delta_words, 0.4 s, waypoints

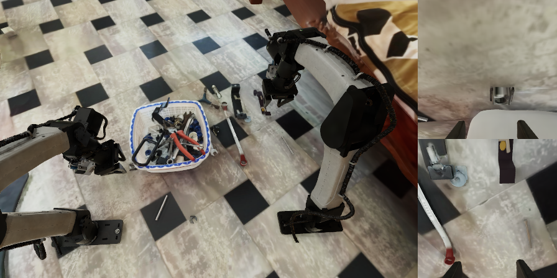R 240 558 469, 0 100 -2, 100 0 5, 46. L -280 659 271, 33 94 4, -25 5 97, 45. Camera 715, 2 87 50, 100 -3 0

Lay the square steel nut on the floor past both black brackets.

R right 0 tipaway 0 open 1 L right 11 down 29 away 16 tipaway 2 ccw 1
